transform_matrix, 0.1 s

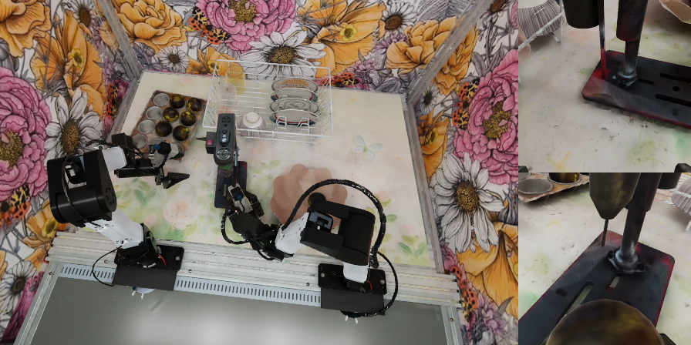R 203 65 57, 81 49 -34, 55 -83 11, 57. L 281 252 89, 37 -84 -40, -91 -41 1, 81. Camera -133 -23 895, 46 3 -89, 10 -99 2
right matrix: 0.232 0.546 0.805 0.203 0.270 -0.831 0.486 0.065 0.935 0.105 -0.340 0.057; gripper: 0.057
left matrix: 0.172 -0.912 0.373 0.281 -0.359 -0.411 -0.838 0.252 0.917 0.010 -0.398 0.089; gripper: 0.081

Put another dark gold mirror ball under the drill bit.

right matrix: 0.199 0.578 0.791 0.224 0.176 -0.815 0.552 0.090 0.964 0.029 -0.264 0.059; gripper: 0.054
left matrix: 0.117 -0.944 0.310 0.256 -0.315 -0.331 -0.889 0.225 0.942 0.007 -0.336 0.082; gripper: 0.083
